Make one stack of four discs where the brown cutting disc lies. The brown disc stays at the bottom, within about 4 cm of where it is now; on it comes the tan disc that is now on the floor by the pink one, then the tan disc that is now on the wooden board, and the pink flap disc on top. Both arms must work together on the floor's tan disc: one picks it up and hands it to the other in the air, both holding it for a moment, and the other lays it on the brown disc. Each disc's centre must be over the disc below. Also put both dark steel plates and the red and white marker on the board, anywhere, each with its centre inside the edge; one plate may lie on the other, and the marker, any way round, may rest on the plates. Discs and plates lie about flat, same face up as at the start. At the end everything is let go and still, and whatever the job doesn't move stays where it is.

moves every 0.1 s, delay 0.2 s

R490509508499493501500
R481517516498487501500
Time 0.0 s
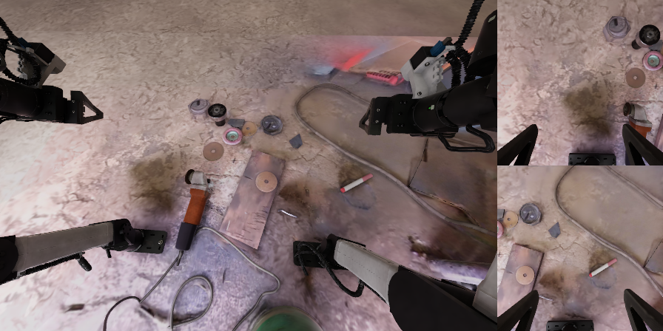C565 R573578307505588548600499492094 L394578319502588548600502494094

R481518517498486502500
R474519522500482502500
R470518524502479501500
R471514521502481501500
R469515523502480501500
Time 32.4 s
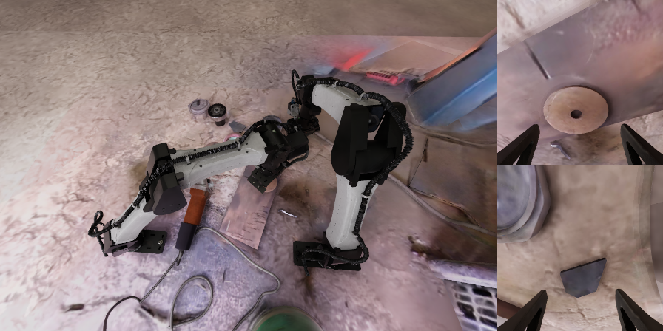C565 R546649347500600503596499529076 L513645300503600501569497573090

R501498503 L497518498498500504500
R501498503 L497521498498500505500
R500498503 L496522498497500505500
R500498503 L496521498497500505500
R500498503 L496521498497500505500
R500498503 L496521497498500504500
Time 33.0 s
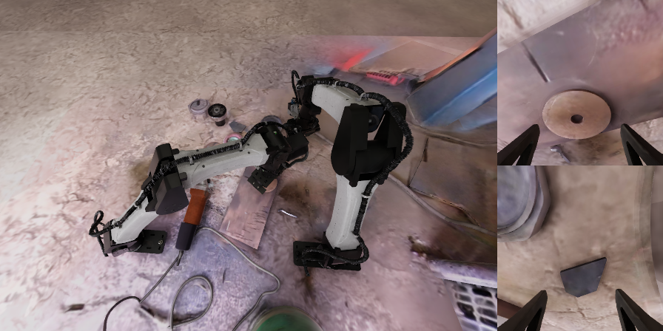C565 R546649347500600503596499529076 L513647299501600500569499573090

R500498503 L496520497498500504500
R500498503 L496521497498500504500
R500498503 L495524498497500505500
R500499503 L495525498497500505500
L494527497497500506500
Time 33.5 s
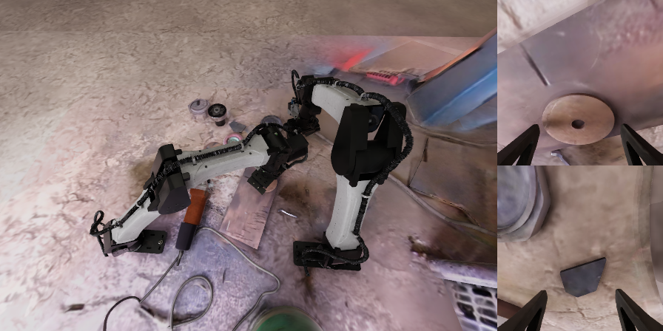C565 R546649347500600503596499529076 L513649299500600500569500573090

L495525497497500505500
L495524497497500505500
L500500500500500500500
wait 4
R500502499500502500500
R500505499499503500500
R500507498499503500500
R501509498498503500500
R501510498498503500500
R501509498498502500500
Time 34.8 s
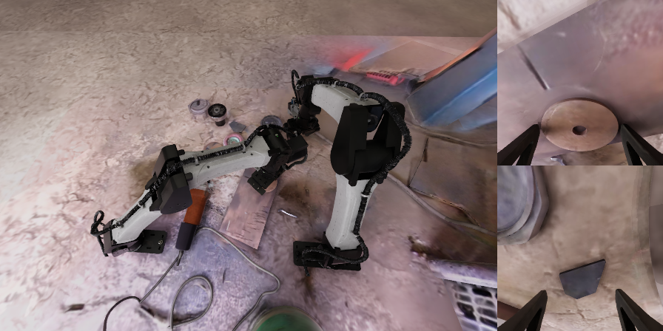C565 R546649347500600503596499529076 L512650299499600499569502573090

R500509497
R500509497498502500500
R500508498
R500511497498502500500
R500511497497502500500
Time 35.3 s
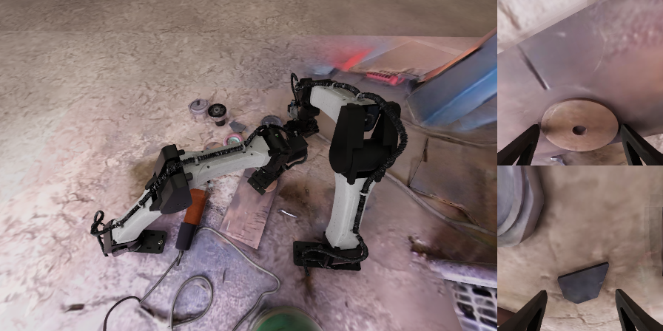C565 R546652347500600500596500528076 L512650299499600499569502573090

R500509497
R500510497
R500509497498502500500
R500508497
R500511496498502500500
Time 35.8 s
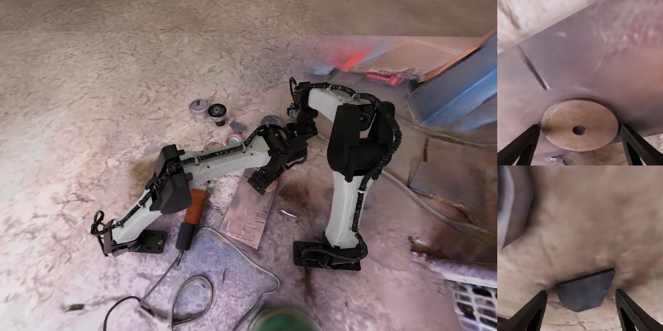C565 R546655346501600497596500528076 L512650299499600499569502573090

R500500500500500500500
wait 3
R503510492496501500500 L495512499499500503500
R505519484492501499500 L491522497497500506500
R505519484492501499460 L491522497497500506460
R505518484493501499460 L491522497497500506460
R504518485493501499460 L490521496497500506460
R504518485493501500460 L490521496497500506460
R504518485493501500460 L490521496497500506460
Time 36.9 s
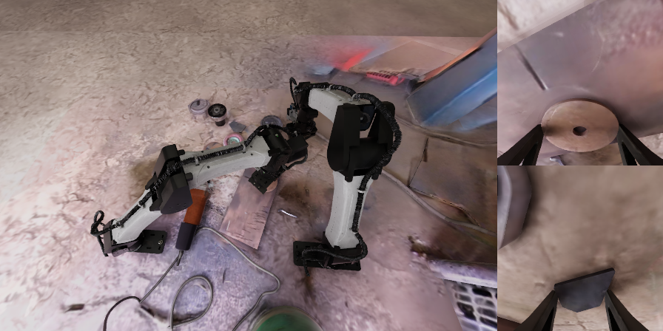C565 R547655346501600497596500528052 L512650299499600499569501573081

R504518485493501500460 L490521496497500506490
R504518485493501500490 L490521496497500506490
R504518485493501500490 L490521496497500506490
R503502495498501500490 L486500503498499504490
R502485504504501501490 L483479510499498501490
R496479497503503501490 L473474518500496500490
R491474489502505501490 L463470527501495498490
R485467481501506501490 L457466532502494496490
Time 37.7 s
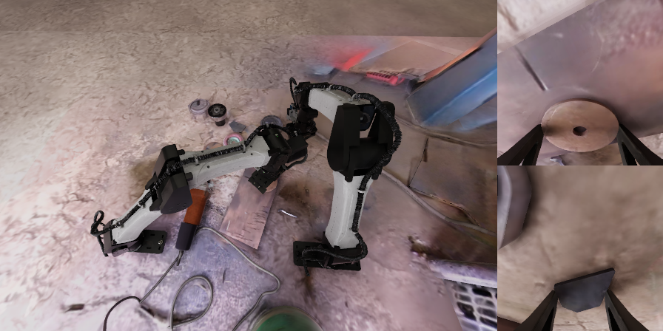C565 R547655346501600497596500528052 L512650300499600499569502572081

R486466481501506501490 L471466528504495494490
R477465475503509503490 L480469528506496491490
R471467471504512504490 L482473528507497491490
R467469466505516505490 L475477529506496492490
R473472480506513504490 L484477527506496491490
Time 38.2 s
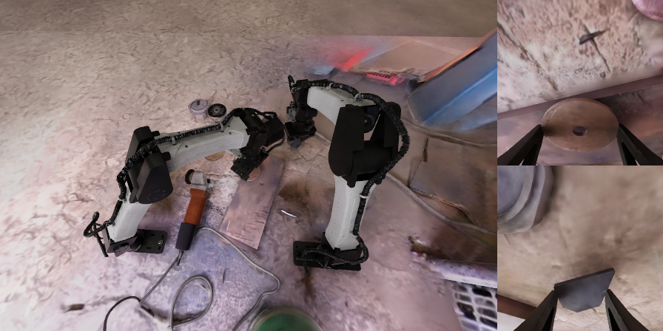C565 R543650341501600497598500522052 L495647309495600496562506578081

R472475480507514505490 L483477529507495491490
R472478477507515505490 L482478528507496491490
R469479467505516505490 L477479529507495492490
R472479476506513505490 L482479527507496492490
R471479478507514506490 L481480529508495492490
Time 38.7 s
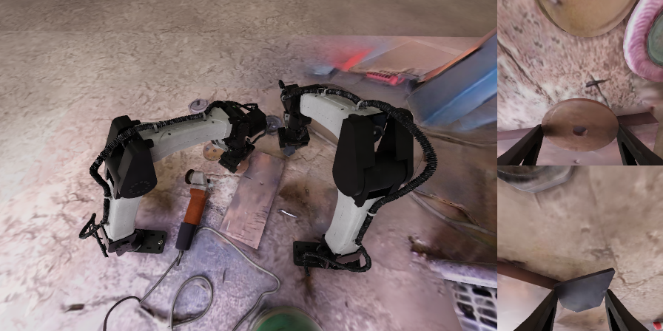C565 R534645329501600497600499508052 L484647316496600496557506582081

R471483475506515506490 L480481528508495492490
R468485467505516506490 L475482531508494492490
R472485474505513506490 L481481528508495492490
R472489475505513507490 L481482529508495493490
R472493474505514507490 L481484529508496493490
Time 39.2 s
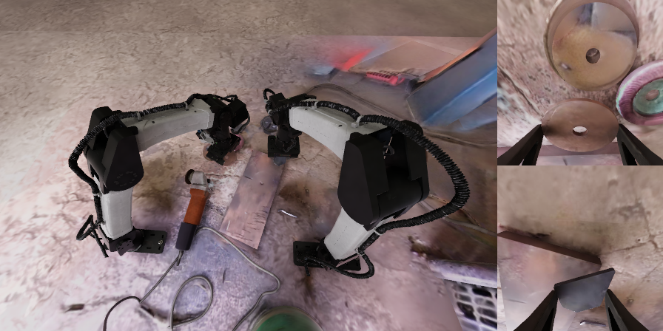C565 R524641318501600499600499494052 L472647325497600496549505587081

R469497467504514507490 L476487531508495493490
R474494475504511507490 L481485527508496494490
R479505482504510506490 L484494523507496495490
R484517487502510505490 L489503520506497496490
R488520487501508504490 L490507516505498496490
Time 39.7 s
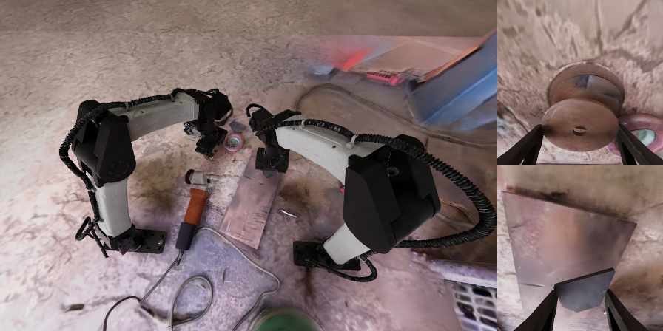C565 R514642307499600500599501483052 L461650333498600497542504591081

R490519490499505503490 L494507514504499497490
R493520493498504501490 L497508511503499498490
R496519494497503500490 L502507507
R498517492496502500490 L502509505501500499490
R498510493498501501521 L501510504
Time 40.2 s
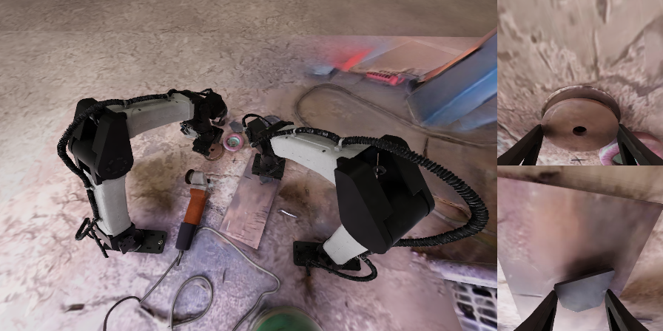C565 R512649304499600498597500476052 L457653335499600498540503592081

R497508493498501501521 L501510504500500499490
R496495496500501503519 L501509504500500499514
R489484499502500506500 L501509504500500499514
R500471502503502507500 L502495506502500498513
R513459504504504506500 L504480509504500497500
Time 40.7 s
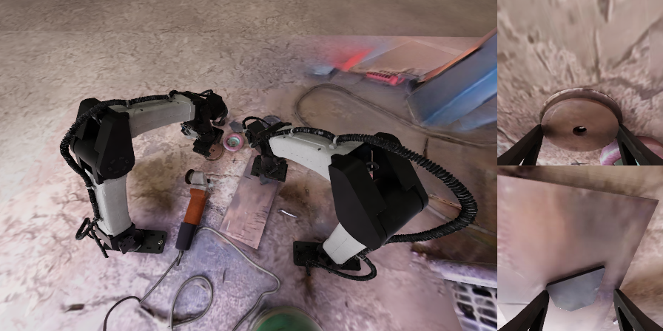C565 R514650303503600497597496475071 L457654335498600497540503592087

R529461500503507505500 L508469508504500497500
R541469495502509503500 L512461506504500496500
R546482489500509501500 L514457502504500497500
R535493484498505500500 L510464498503499497500
R536496484499506500489 L518470496502499498470
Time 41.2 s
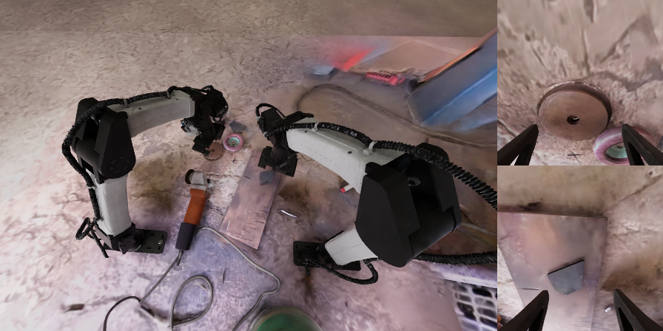C565 R521640306498600502594502467072 L459650337499600498540502592093

R538495489501507500489 L526474497501498497470
R545493492503510501494 L534475501501498497483
R547492496505512500492 L538486500501497497484
R546493496506512500492 L537499497498497498484
R546494498506512499500 L536504495498496497491
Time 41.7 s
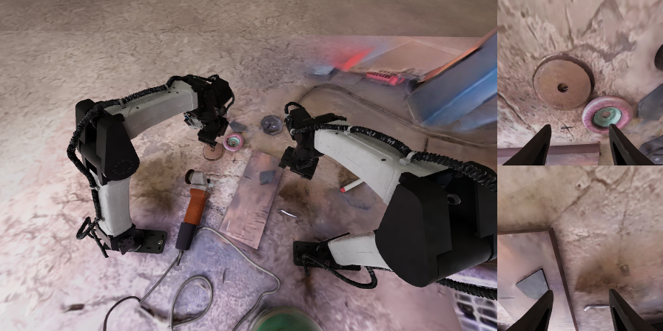C565 R537640304499600501589501454060 L467641339502600502541498591060

R531495499506507499500 L527500497499496497500
R531496499506507499492 L520507497499496496500
R534497498506509498492 L516515498500497496500
R543497498506512498500 L517524499500497496500
R547497501506514498500 L517522499500498496500
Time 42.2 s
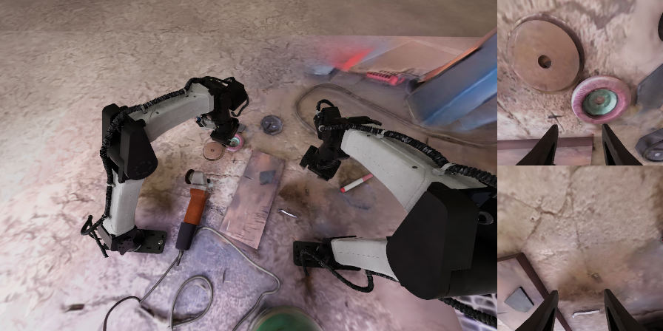C565 R552639303500600503580502441049 L476643338502600501539498592049

R546499503506513498500 L516515500501499496500
R545501504505512498500 L514505501501499495500
R531501504505507498500 L512501502501499495500
R532501505504507497500 L511500501501499495500
R536501506505508497500 L511500501501499495500
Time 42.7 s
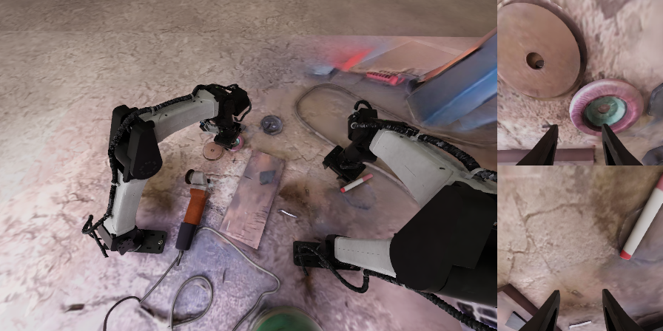C565 R570639302502600505566502425047 L477649338501600501538499592049

R544501506505510497500 L511501501501499495500
R535498507506508497500 L511500500501499496500
R534499509506506496500 L510501500501499496500
R537502508506506496500 L510500500500499496500
R543504507506508496500 L510501500500499496500
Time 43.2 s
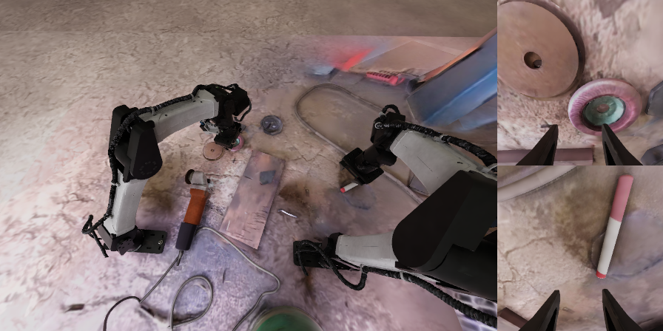C565 R583640301503600505555502416047 L477649338501600501538499592049

R536502506506507496500 L510500500500499496500
R526506506505504496500 L510500500500499496500
R519509505504502497500 L510500500501499496500
R518513503503502497500 L510500500500499496500
R517513501502502497500 L510501500500499496500
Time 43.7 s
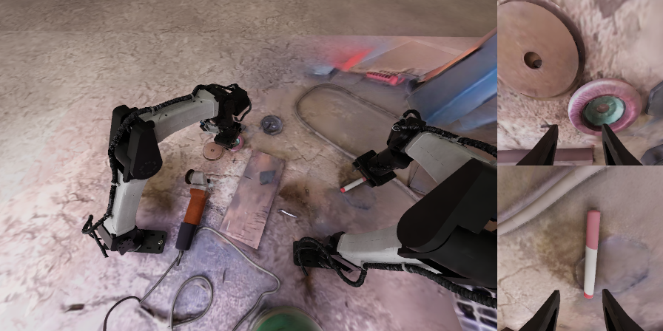C565 R594643300504600505547503412047 L477649338501600501538499593049

R514511500502502497500 L510501500500499496500
R511511498502501498500 L510500499500499496500
R506504501 L507496503502499497500
R501498503503499500500 L503491506503498497500
R499497503503499500500 L503492506503498497500
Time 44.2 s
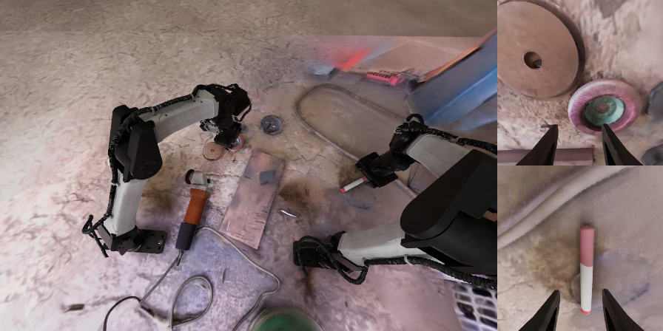C565 R599647301505600505544503410047 L477649338501600501538499593049

R500497504503499499500 L504492506503499497500
R500497505503499499500 L505492505503499497500
R500497505504499499500 L505492504503499497500
R501497504504499499500 L505492504503499497500
R501497504503499499500 L505492505503499497500
R500497504503499499500 L505492505503499497500
R500497504504499499500 L505492505503499497500
R501497504503499499500 L505492505503499497500
R501497504503499499500 L505492504503499497500
R500497504504499499500 L505492504503499497500
R501497504504499499500 L505492504503499497500
R501497504503499499500 L505492504503499497500
R500497504503499499500 L505492505503499497500
R500497505504499499500 L504492504503499498500
R501497504504499499500 L503492503502499498500
R501497504503499499500 L503493503
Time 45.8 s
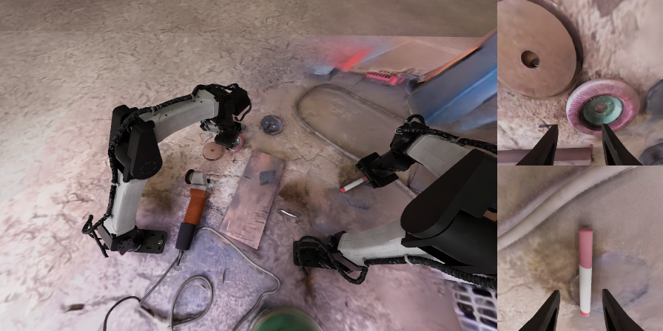C565 R599647301505600505544503410047 L478649339502600502537498593049

R500497504503499499500 L502493503
R500497504504499499500 L503492503
R501497504503499499500 L503493503
R501497504503499499500 L503492502
R500497504504499499500 L503492503
R500497504504499499500 L502493503
R500497504503499499500 L502493503
R500497504503499499500 L503492503
R501497504504499499500 L501494503
R501497504504500499500 L499496505501500499500
R501497504503499499500 L497498506
R500497504503499499500 L496499506
R500497504504499499500 L495502505500501500500
R501497504503499499500 L496505504
R501497504503499499500 L496506503
R500497504504499499500 L496509502498501501500
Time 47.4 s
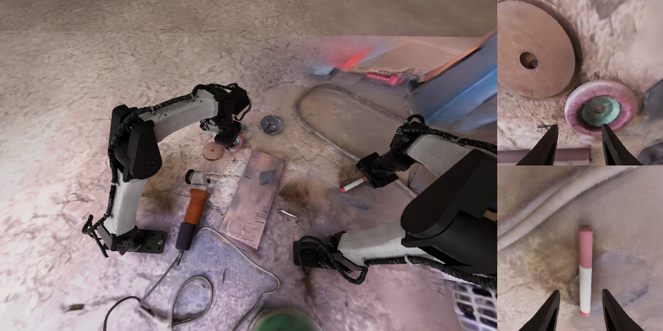C565 R599647301505600505544503410047 L478649339502600502536497593049

R500497504504499499500 L495512501498501502500
R500497504503499499500 L495513500497501502500
R500497504503499499500 L494516500497501503500
R500497504503499499500 L494519499496501503500
R501497504503500499500 L494519499496501503500
R501497504504500499500 L494520499496501503500
R501497504503500499500 L494519499496501503500
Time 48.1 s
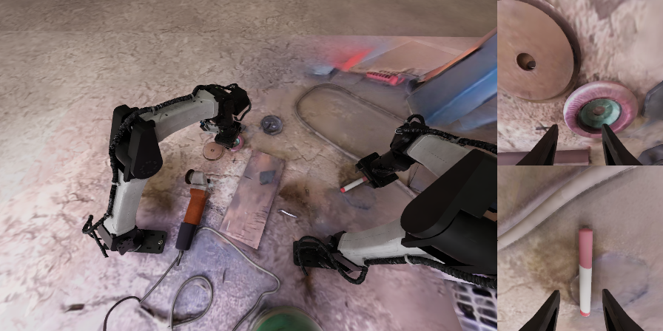C565 R599647301505600505544503410047 L478650340502600502536498593049

R501497504503500499500 L494518499496501503500
R501497504503500500500 L494519499496501503500
R501497504503500499500 L493520498496501503500
R501497504503500499500 L494518499496501503500
R500497504503499499500 L494519498496501503500
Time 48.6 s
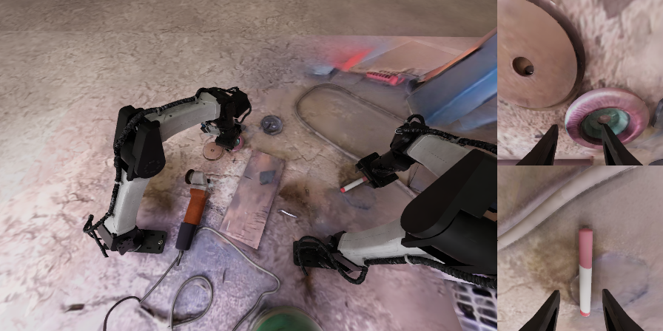C565 R599647301505600505544503410047 L477653339500600500536500593049

R501497504503500499500 L493521498496501503500
R501497504503500499500 L493519498496501503500
R501497504503500499500 L493519498496501503500
R501497504503500499500 L500500500500500500500
R501497504503500499500
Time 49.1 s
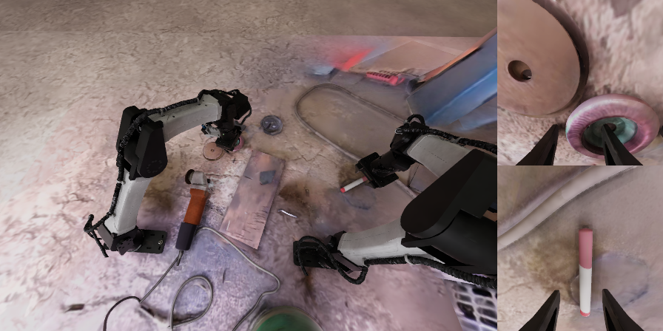C565 R599647301505600506544503410047 L477655339499600499536502593049

R501497503503500500500
R500498502
R500498502
R499498502
R499498502
R499498502
R499500500
R499503499501499502500
R499506498500499502500
R499509496499499503500
R498511495497500503500
R497514494496500504500
R496515494496500504500
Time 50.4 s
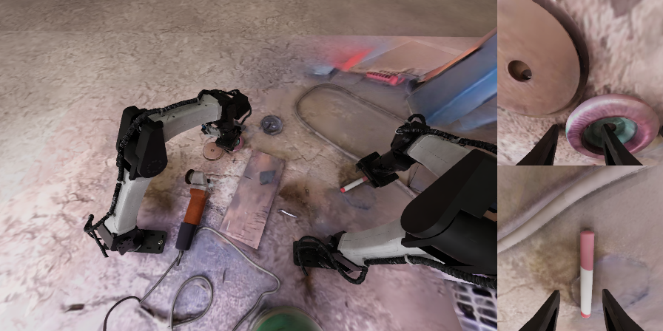C565 R600647301505600506545503411047 L477655339499600499536502593049

R496514494496500504500
R496513495497500504500
R496514494496500504500
R496514494496500504500
R496514494496500504500
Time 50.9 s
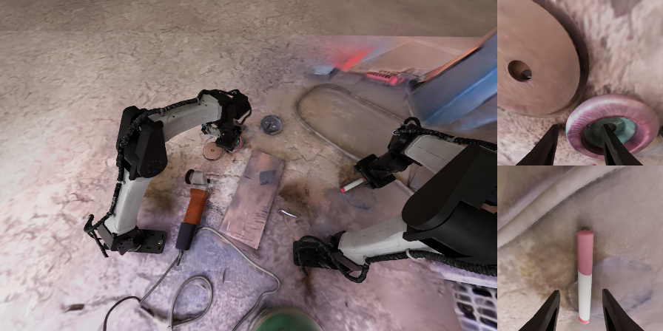C565 R599651300503600503545501411047 L477655339499600499536502593049

R496514494496500504500
R496514494496500504500
R495513494496500504500
R495513494497500504500
R495513494497500504500
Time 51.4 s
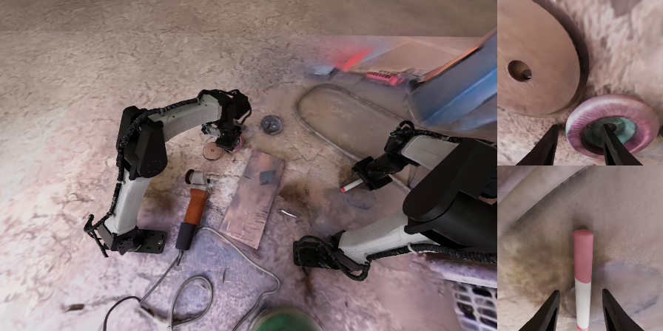C565 R599654299500600499545499411047 L477655339499600499536502593049

R495513493496500504500
R494513492496500505500
R500500500500500500500
hold
R500500500
R499499500
R499498499
R499498499
R495505493498500503500 L499508496498500501500
R491512487495500506500 L497516491496500503500
R491512487496500506460 L497516491496500503460
R491511487496500506460 L497516491496500503460
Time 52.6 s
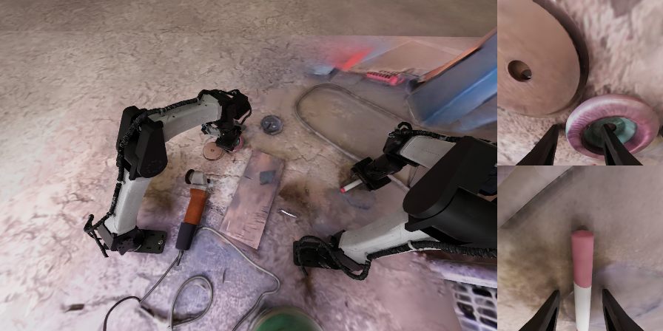C565 R599655299500600498545499411047 L477655339499600499536502593049

R492511486495500505473 L496515490495500503471
R492511486494500504486 L496515489495500503480
R492511486494501504486 L496515490495500503480
R492511486494501504486 L496515490495500503480
R493511486494501504490 L496515490495500503490
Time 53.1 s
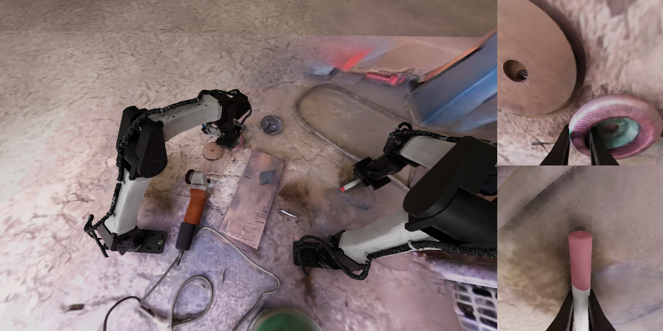C565 R598655300498600499545500411015 L477655339500600499536501593021

R492511486494500504490 L496515490495500503490
R489490492497499502490 L495492493497499501490
R485470499500498500490 L493469497499498499490
R471468494500495500490 L483464492500495499490
R461469490500492500490 L474460488502492498490
R453478484498490501490 L467456486504490496490
R460492477494493503490 L476458492506491494490
R459497474493492504490 L482465498508491493490
R458496476494491503490 L484475498509491493490
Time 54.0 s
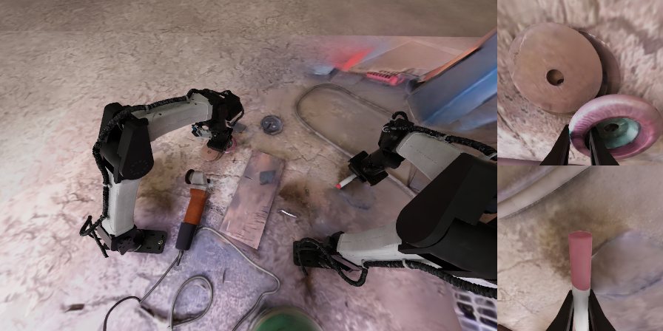C565 R588646301501600503554503416015 L468651333497600495531506595021

R451493476496488502490 L479481493508490494490
R464493480496491502490 L487480499508492494490
R465494480496491501490 L494483506509493493490
R463495479496489501490 L499488508509494493490
R460496478496487501490 L497492505508495494490
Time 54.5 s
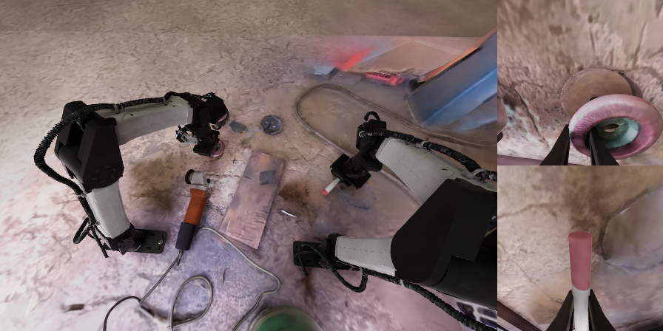C565 R574644297499600502567502426015 L458649328498600497523504597021

R458494478497485501490 L498496505505496496490
R459495478496485501490 L501498507504496497490
R466497478496487501490 L503496508503497497490
R465497478496486500490 L502498505502497498490
R464496478496485500490 L501500503
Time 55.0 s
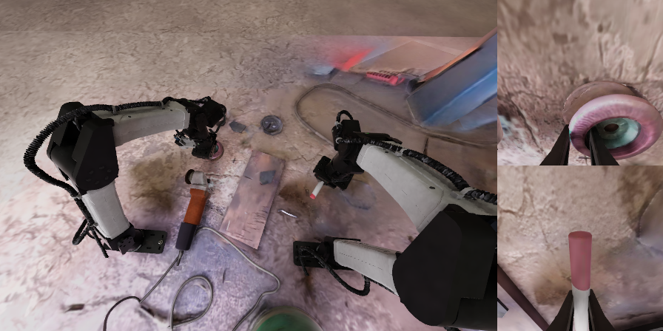C565 R558641295499600503582502442015 L456652327499600498520502598021

R469497480496487500490 L501501503501498499490
R469498483496487500490 L500503502500498500490
R467498486496486499490 L500504502
R470498488496487499490 L500504502
R467497491497487500490 L500504502499498500490
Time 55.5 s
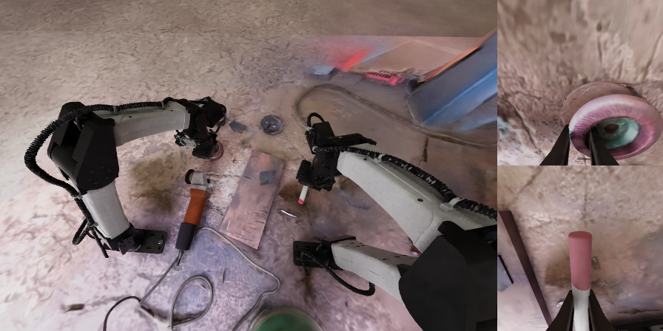C565 R544640292498600502592502462015 L456653327499600498520502598021

R466497494499487500490 L500506501
R465498493499487500490 L499507501
R462498492500487500490 L499507501499498500525
R461499494500488501490 L499507501499498500525
R459499495500487501490 L500507502499498500521
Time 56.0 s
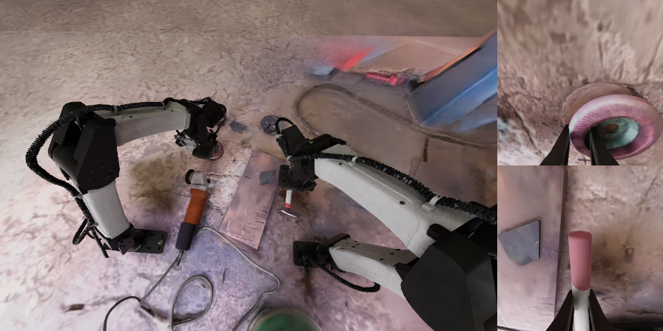C565 R530640290498600502599503484015 L456653327499600498520502598022

R457501496501487501490 L502499508502498499500
R455502495501488501490 L503490510504498499500
R454503494501488501490 L504481512505498498500
R467502497501493501490 L504481512505498498500
R468505498501494501490 L503471510504498498500
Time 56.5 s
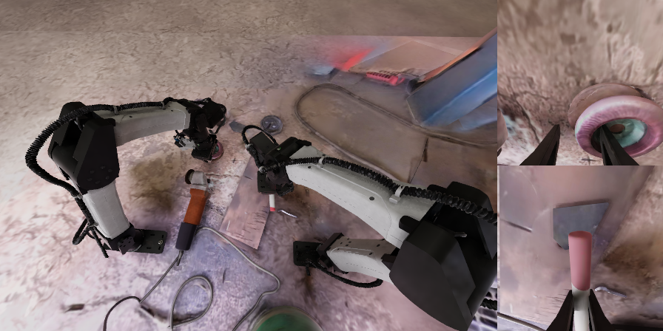C565 R513640287497600502600503505015 L456652326499600496520504598044

R466508497501493501490 L500462506503498499500
R466508496500493501490 L499460504502498499500
R476515494500495500490 L491455495502497499500
R487520493499498499490 L483450486502497499500
R493521493 L480449484502496499500
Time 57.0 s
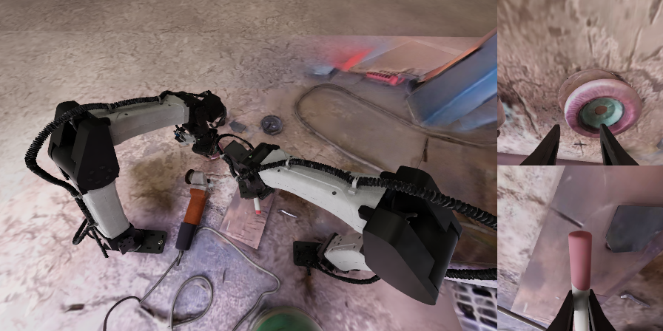C565 R500643286496600502598503518015 L458647329500600498520502598044

R498519493498500498490 L475449481506495496500
R502516493497500497490 L470455479509494494500
R503513494497500497490 L473464481509494494500
R504513493497500496490 L475465485512494492500
R505512493497500496490 L476469487514493491500
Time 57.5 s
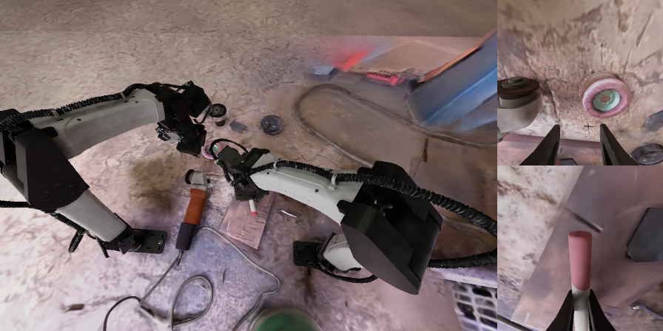C565 R497647285496600502598503520015 L450633322503600502516497599044

R505512493497500496490 L474473485513493491500
R505512492497500496490 L473471486515492490500
R505513492497500496490 L474472486517491489500
R505512492497500496490 L477477486515492490500
R506513492496501496490 L478478487515492491500
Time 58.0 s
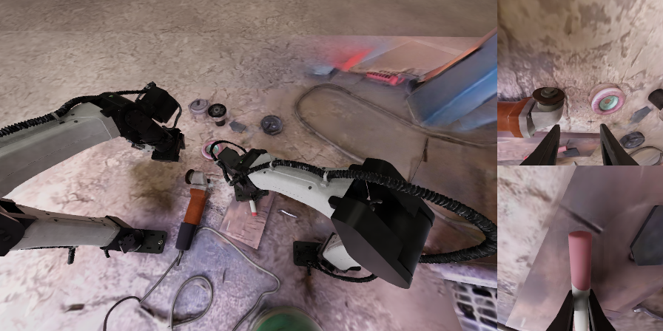C565 R498649285498600500598502520015 L437626314509599514508485599044

R507514491496501495490 L478480488515492491500
R506513492496500496522 L486485493512494492500
R506511492497500496522 L495486500509496494500
R506509493497500496518 L504489506507499495500
R512510493497501494500 L505491506505499495500
